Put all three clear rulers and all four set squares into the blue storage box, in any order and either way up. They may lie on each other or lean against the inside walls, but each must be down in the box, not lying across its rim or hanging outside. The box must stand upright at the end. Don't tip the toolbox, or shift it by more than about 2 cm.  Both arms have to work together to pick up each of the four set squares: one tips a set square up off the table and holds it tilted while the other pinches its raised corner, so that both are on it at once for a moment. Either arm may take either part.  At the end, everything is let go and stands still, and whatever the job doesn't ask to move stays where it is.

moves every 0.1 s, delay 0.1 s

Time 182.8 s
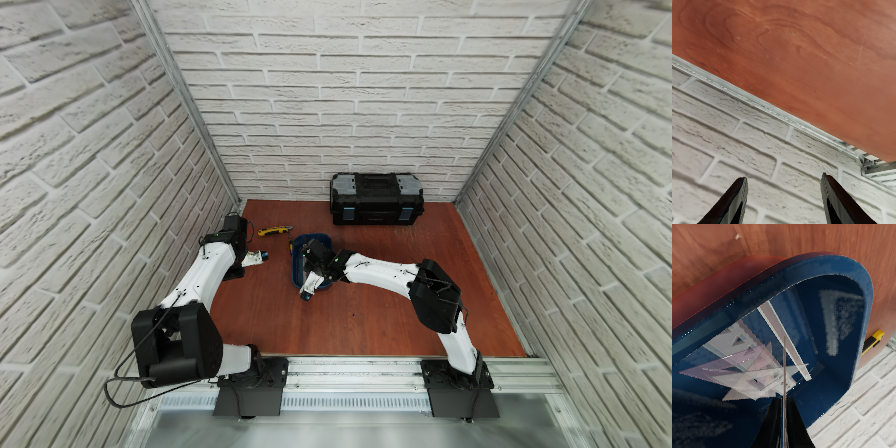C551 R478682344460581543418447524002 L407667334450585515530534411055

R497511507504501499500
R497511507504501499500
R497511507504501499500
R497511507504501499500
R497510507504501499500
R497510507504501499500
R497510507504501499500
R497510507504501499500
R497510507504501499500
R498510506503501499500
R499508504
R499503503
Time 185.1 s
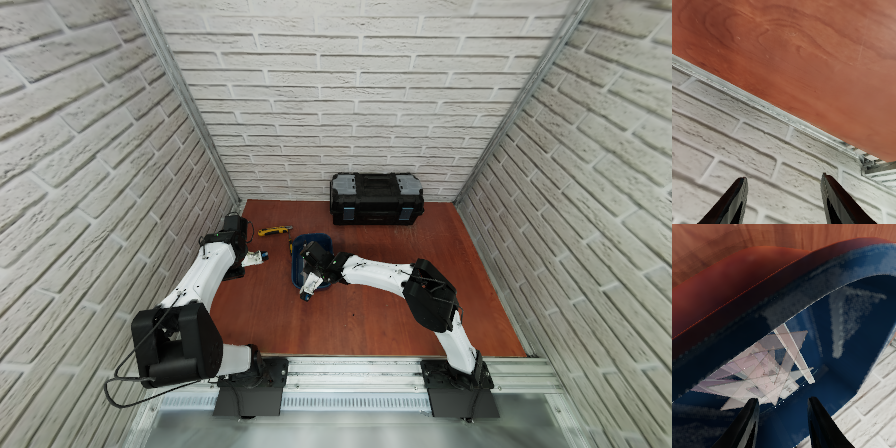C551 R478686346462580546418448523034 L407667334450585515530534411055

R500494499
R502492497
R507481494500501500500
R512471490
R521455494501503501500
R529440500502505503500
R535443511502508504500
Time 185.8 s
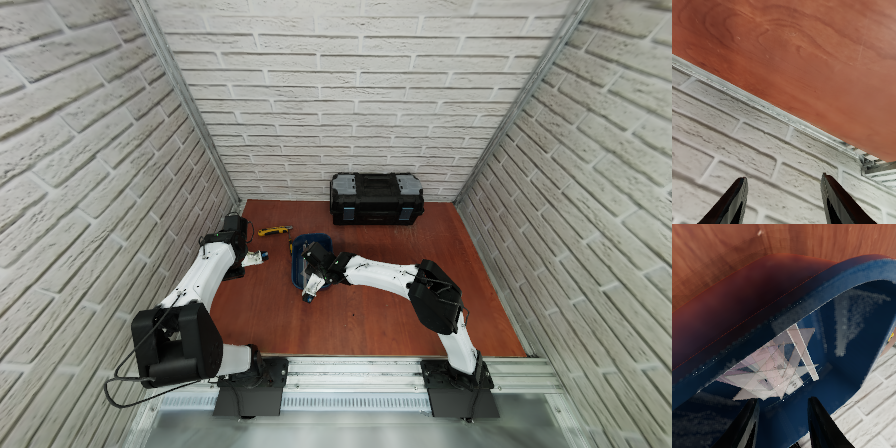C551 R481682344463581545417450523034 L407667334450585515530534411055

R541455520501511503500
R544472525499512501500
R545487525498513500540
R540492521498511501540
R533490516499510502535
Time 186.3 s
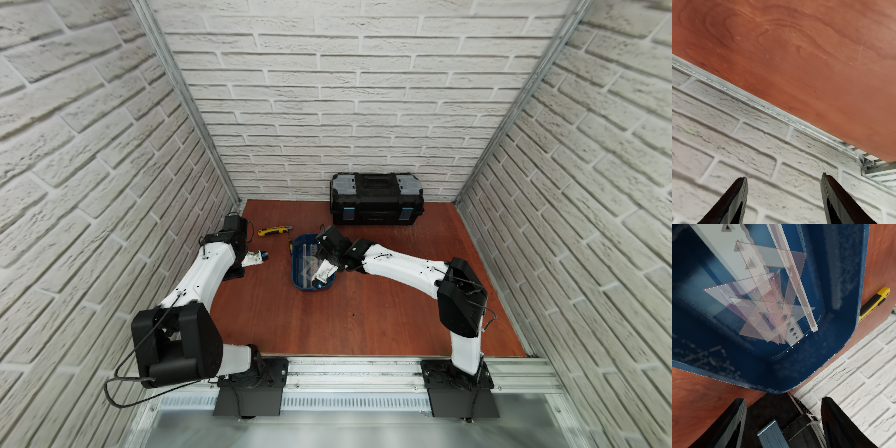C551 R492671351466580550421447530063 L407667334450585515530534411055

R527486515501508503515
R520482513501507504508
R517481511502506505500
R514481511502506505500
R514482509502505505500
